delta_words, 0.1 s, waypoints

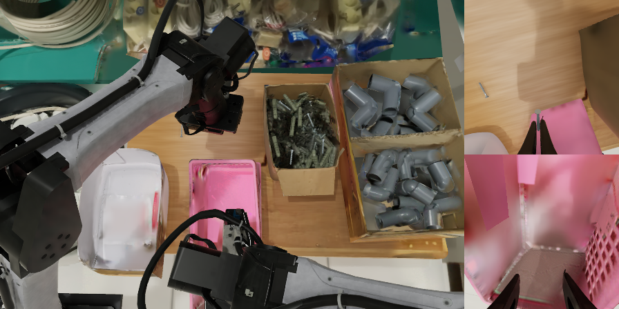R -6 656 7, -15 99 -1, 99 15 5, 42. L -28 641 294, 13 99 10, 96 -10 -24, 3. Camera 729, 0 94 35, 100 0 0

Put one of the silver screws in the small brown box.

R near 1 tipright 1 L right 40 up 50 near 10 tipaway 4 ccw 1 tipright 6 close 3
